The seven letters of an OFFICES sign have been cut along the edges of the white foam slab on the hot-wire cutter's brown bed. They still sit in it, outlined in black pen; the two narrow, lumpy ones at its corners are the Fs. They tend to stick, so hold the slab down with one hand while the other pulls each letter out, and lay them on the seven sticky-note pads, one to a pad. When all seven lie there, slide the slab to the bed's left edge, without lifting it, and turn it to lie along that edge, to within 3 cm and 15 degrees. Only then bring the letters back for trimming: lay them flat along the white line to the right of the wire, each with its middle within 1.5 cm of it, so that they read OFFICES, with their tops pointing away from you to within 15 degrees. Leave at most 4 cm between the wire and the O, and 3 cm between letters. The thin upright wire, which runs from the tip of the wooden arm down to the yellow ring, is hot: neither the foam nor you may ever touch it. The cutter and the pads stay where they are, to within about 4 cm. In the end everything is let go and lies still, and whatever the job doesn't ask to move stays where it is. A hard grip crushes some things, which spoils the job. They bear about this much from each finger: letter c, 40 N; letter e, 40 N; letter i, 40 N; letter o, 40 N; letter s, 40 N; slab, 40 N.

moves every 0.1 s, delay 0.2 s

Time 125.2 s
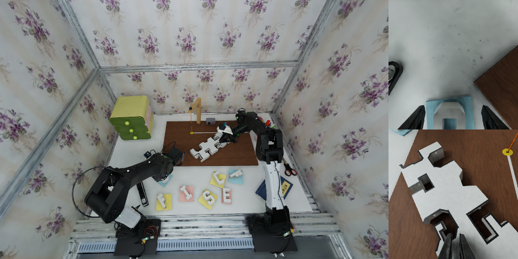C550 R540704387426566487494513599007 L448704345457582537562498578067

R474451486516515506500 L518492505495521501500
R476457487515515506500 L523493508496522499500
R475457487515515506500 L526494511497522497500
R474455486515515507500 L530494513498523496500
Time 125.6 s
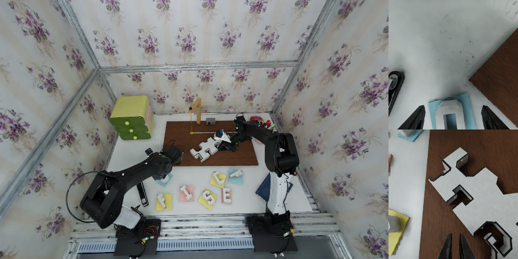C550 R535700371430571494506514599007 L449702345459582540572503569067

R474455485515515507500 L531493514499523496500
R473455484514515508500 L533493515499524495500
R473456483513516508500 L533493516499524495500
R473457483512515508500 L533493516500524495500
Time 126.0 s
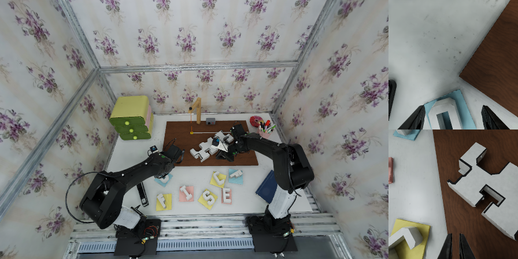C550 R531700358435576505520512597007 L453702347465583543583506555067

R473458482512515508500 L533494515500524495500
R472458481511516509500 L534494515499524495500
R473460479510516509500 L533494515499524496500
R473460478509516510500 L534495516499524496500
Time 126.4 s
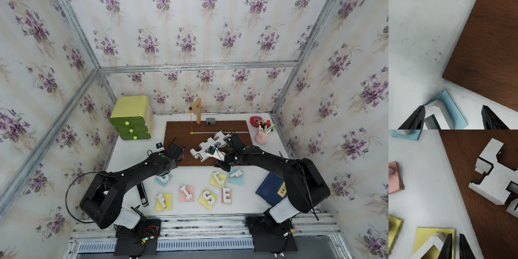C550 R526699345441580515533507594007 L458701350475584548592506538067

R473461477509516510500 L535497516499525496500
R474462479508516511500 L534499515499524496500
R473464478507516512500 L535498516499526496500
R473466476506517512500 L537496518499528496500
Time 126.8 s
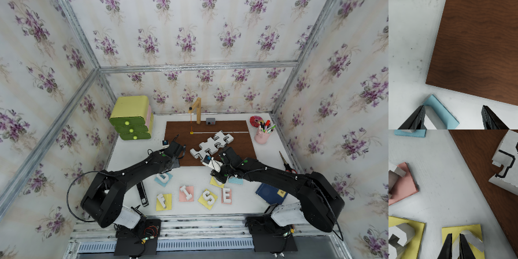C550 R522698332449583524545502589007 L464701353485585550598506520067

R477468484505514513500 L532495517499523496500
R480474486504514513500 L534496517499525496500
R481480487503514513500 L536496517499527496500
R483479492503511513500 L539497518499530496500
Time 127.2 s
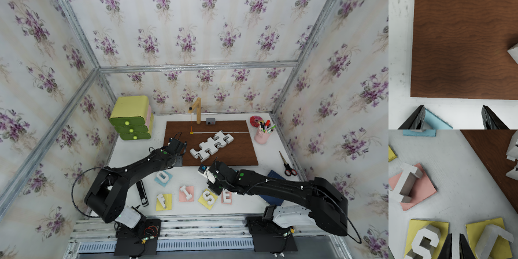C550 R517698322455583532555497584007 L470701357495586550600506500067

R482475497502506515500 L541496519499532496500
R485473504502504515500 L541495519500533496500
R484474505502502515500 L542495519500534496500
R484474503501500514500 L541495518500534496500
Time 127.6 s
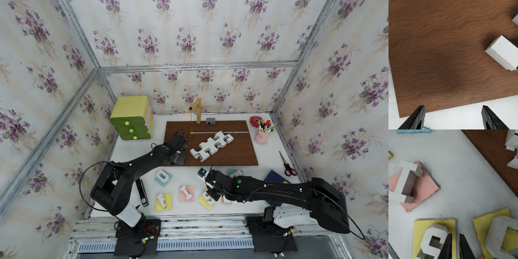C550 R516699318459583537562495578007 L477701361506588547597506476067

R483474503501499515500 L541495517499534496500
R483474502502499514500 L533496511499526496500
R485477502502499512500 L530497508499525496500
R489485501501499508500 L527499505498523497500
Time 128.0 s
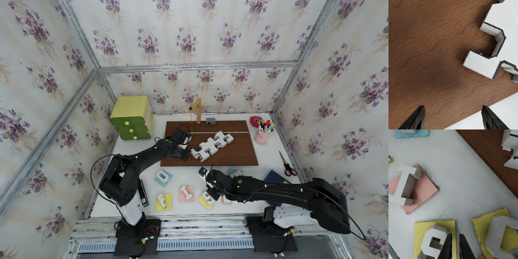C550 R516698318457582538564498577007 L485701367518588544587506451067

R493493501500499504500 L527499507498523497500
R496496501 L523499505498518496500
R498497501 L521499503498516496500
R499497501 L520499502498515496500
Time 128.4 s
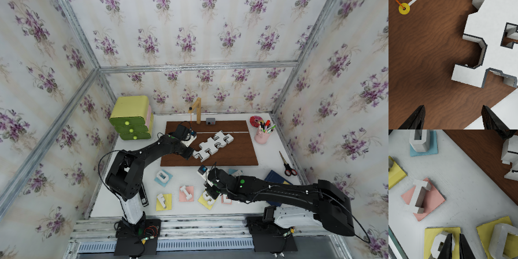C550 R513694318450578538563503577007 L490701369525589539577506437067

R499498502 L521499504498515496500
L521499504498515496500
L520500503498515496500
L520500503498514496500
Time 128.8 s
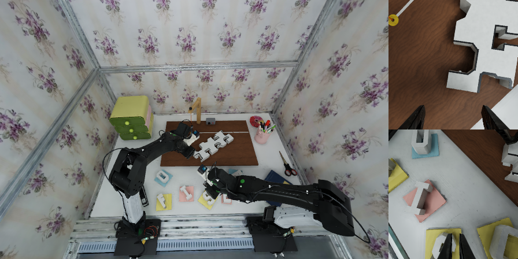C550 R512693318449577538563503577007 L492701370528589535570506429067

L517500501498511496500
L515499500498509495500
L513499499498507495500
L513498500499506495500
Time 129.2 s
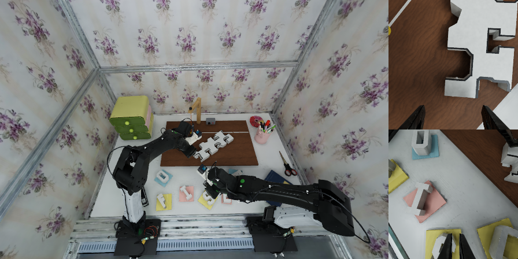C550 R512693318449577538563503577007 L494701372530590532564506424067

L513498501499505495500
L513498501499505495500
L511499501499504495500
L508499500499503496500
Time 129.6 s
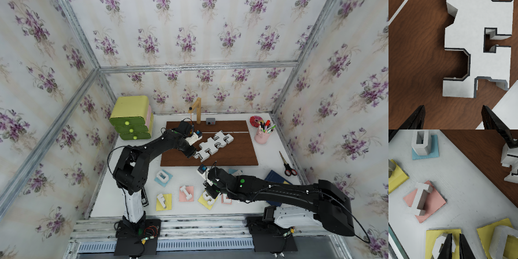C550 R512693318449577538563503577007 L495701371531590531563505422067

L505499500
L503499501
L501499502
L500499503
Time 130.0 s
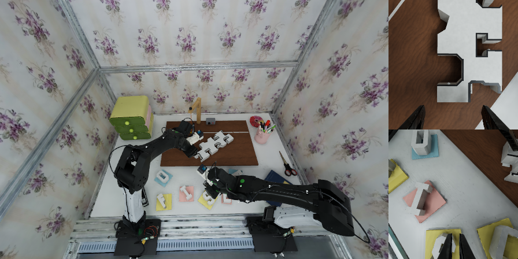C550 R512693318449577538563503577007 L497701371535589529560502420067

L500499502
hold
hold
hold
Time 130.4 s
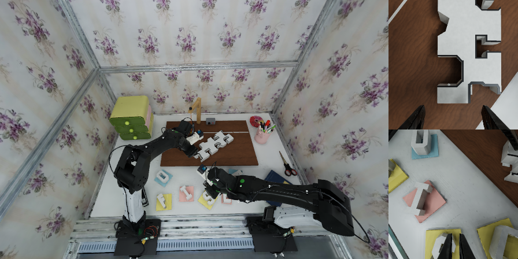C550 R512693318449577538563503577007 L498701371536589529560502420067

hold
L504508503
L507514505
L509518506
L508513504
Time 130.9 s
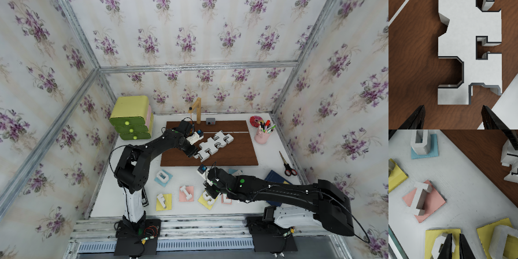C550 R512693318449577539563503577007 L498701372536588529560502420067

L505509503
L504507502
L503508501
L502509498
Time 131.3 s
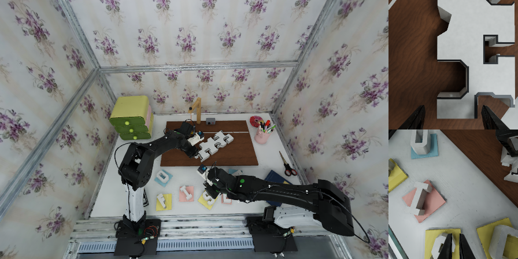C550 R512693318450577539563503577007 L499706374536589529560502420067

L500512496
L499515495
L499517494
L499518493498500503500
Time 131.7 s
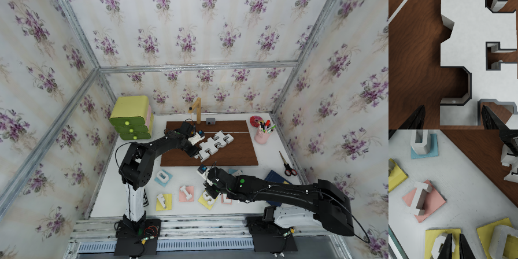C550 R512693318450577539563503577007 L500706375537587531560503420067

L499514493
L499510494
L499509494
L499509494
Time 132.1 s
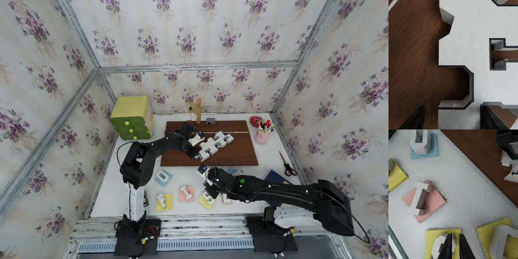C550 R512693318450577539563503577007 L500709375537588530560502420067

L499509494
L499509494
L499508494
L499505496
L499501498
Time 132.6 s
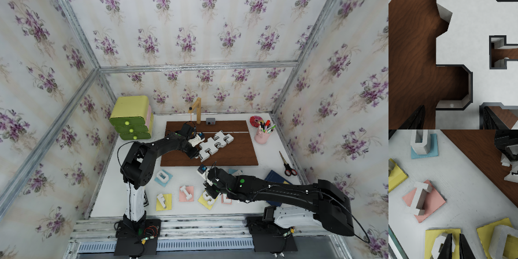C550 R512693318450577539563503577007 L500710374536588530560503420067

hold
hold
L499500500500499499494
L499500500500499499494
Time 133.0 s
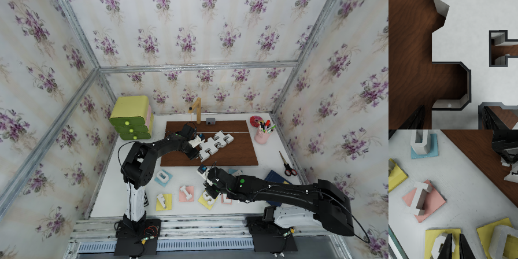C550 R512693318450577539563503577007 L500711374535589530560503420067

L500499500500500499488
L500497501500500499488
L501497501501500499488
L501496501501500499488
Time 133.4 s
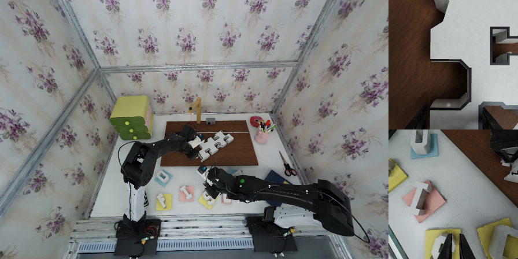C550 R512693318450577539563503577007 L499712373535589529560503420055

L501497501501500499489
L501497501501500499494
L501497501501500499494
L494497498500500499494
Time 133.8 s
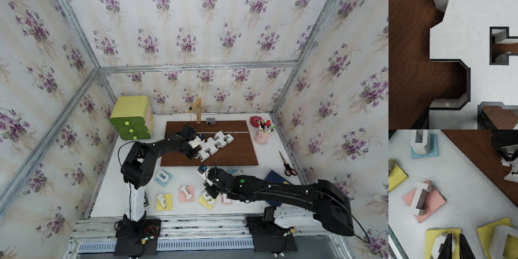C550 R512693318450577539563503577007 L499712373535589529560503420049

L486498495500499499504
L478498490
L470499487
L464499486499499501500
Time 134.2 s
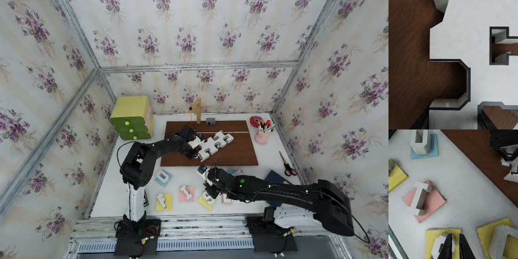C550 R512693318450577539563503577007 L499712373536588530560503420050

L462499486
L458499484
L456499484499500501500
L454499484499500501500
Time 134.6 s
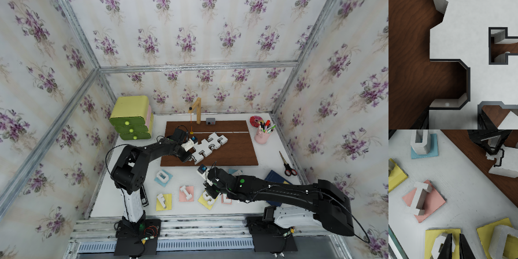C550 R512693318450577539563503577007 L489712368535588531562503422050

L454499484500499501500
L454499485500499501500
L455499486500498501500
L455498488500497501500
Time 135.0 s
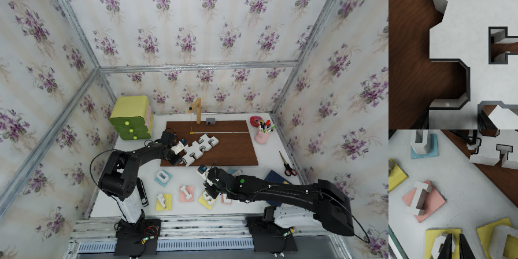C550 R512693318450577539563503577007 L475712364534588532565502424049

L456499488499495501500
L455499488499492501500
L455499489499489501500
L458499490499484501500
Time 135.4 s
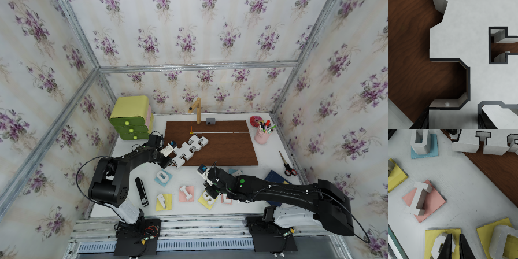C550 R512693318450577539563503577007 L460712360532588535571503429049

L462498492499480500500
L472498495499476500500
L479498499500473500500
L490498504500471500500
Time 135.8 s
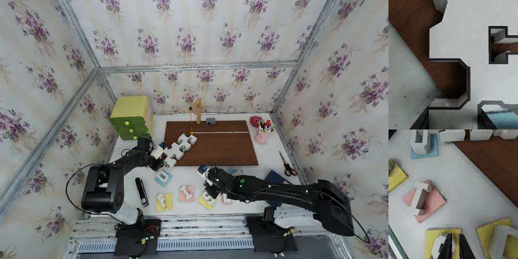C550 R512693318450577539563503577007 L448712357526588539581502442049

L497498508500470501500
L508498512500469501500
L512498513501470501500
L509498514501474500500
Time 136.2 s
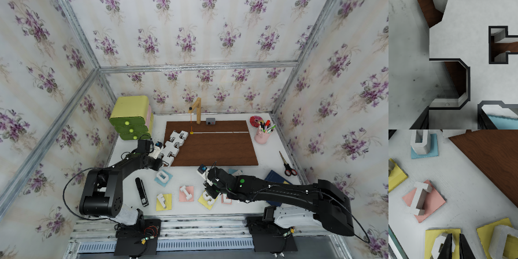C550 R512693318450577539563503577007 L447712357516589543593501463049

L506497515501478500500
L506497516501482500500
L507497514501485501500
L506497513501488501500
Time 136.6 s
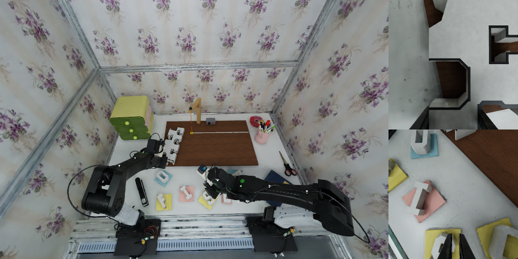C550 R512693318450577539563503577007 L452712360507589545598501482049

L506498511501490501500
L506498510501491501500
L506498510501492501500
L507497510501492501500
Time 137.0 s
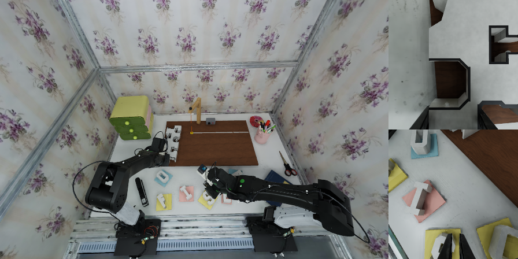C550 R512693318450577539563503577007 L454712362502589545600502493049

L505497509501494500500
L503497507501496500500
L501498506
L500497506
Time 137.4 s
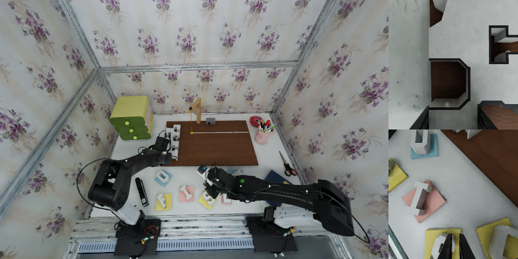C550 R512693318450577539563503577007 L456712363499589546600502499049

L500498506
L501498506
L500498505
L500498504
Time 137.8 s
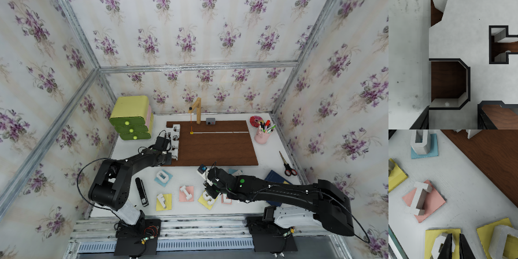C550 R512693318450577539563503577007 L456712364499589545600501500049

L499498503
L499498502
L499498502
L499498502
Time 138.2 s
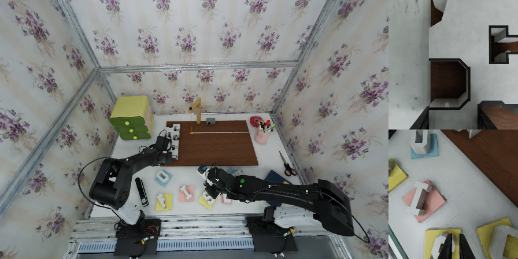C550 R512693318450577539563503577007 L456712364499589545600502500049

L500498502
L500498501
L500498501
L501498501
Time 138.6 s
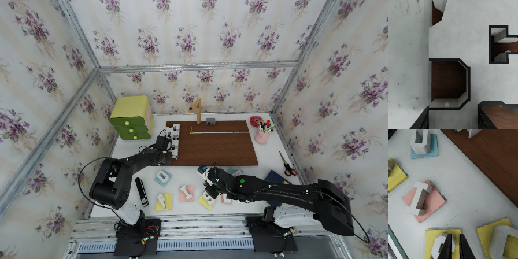C550 R512693318450577539563503577007 L456712365498589545600502500049

L501498501
L501498501
L501498501
L500498501
R486501504500499500540 L500499501501500500519
R471503508500499500540 L500498501501500500519
R472502507501499500534 L500500500500500500513
R467499509501500502513 L499491496
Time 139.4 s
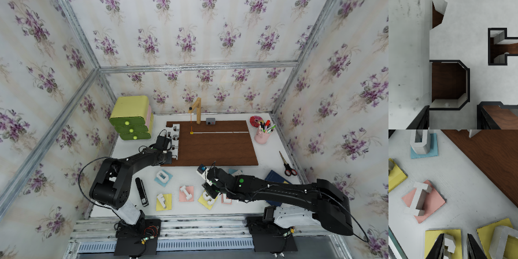C550 R511694319451578538563502577036 L456711366498588547600502501061

R463497508502500503507 L499480495
R456497510501500503500 L499472494
R454499510501500503500 L490468492501499500500
R455500510501500503500 L480472487501498501500
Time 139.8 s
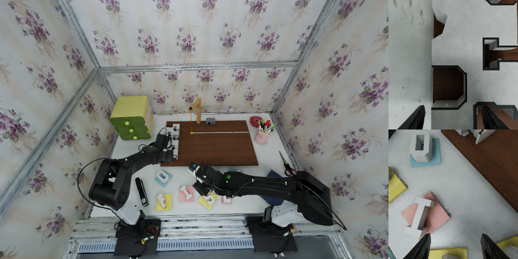C550 R501696322452579538563501578059 L456707367498587548600502501067

R454501510501500503500 L471476483501497502500
R467500506 L475489484499497502500
R467500505 L470493483499497503500
R466501506 L467496481499498503500
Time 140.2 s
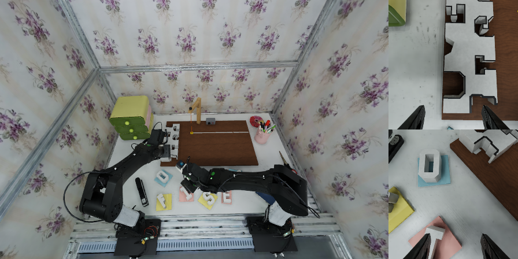C550 R487697326451579538563502578059 L453693368498583556600500503067

R458502508 L459492480500497503500
R470505503 L469494483
R474506501 L473494484500500502500
R476507501 L472496483500500501500
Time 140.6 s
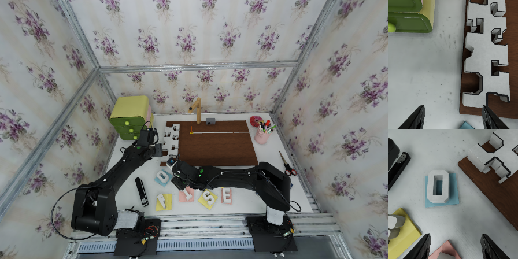C550 R475696329449577539562503578059 L443686365493579561600501510067

R469508504 L466493482501499501500
R479508501 L476497485
R483512499 L481498486499502500500
R486514497 L483502487498503500500
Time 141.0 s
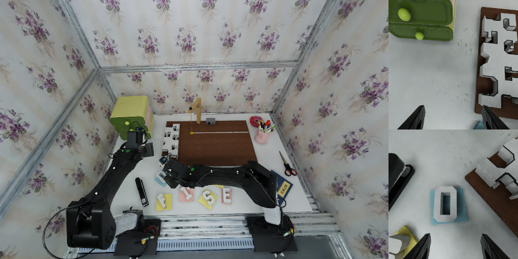C550 R466697332448576539563503578059 L432679363488574566599503515067

R482514498 L480501486498502499500
R485514497499499499500 L484501487499502499500
R491510496 L490503488498503499500
R496507495 L493505490498503499500
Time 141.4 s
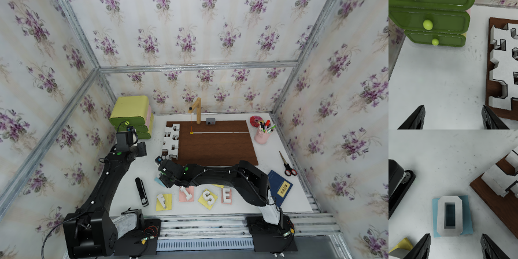C550 R461700333449577539563503578059 L424675361485571569598503518067

R496504495 L494507490497503499500
R496503495 L495507491497503499500
R496503494 L496507491497503498500
R496503494 L497506492498502498500
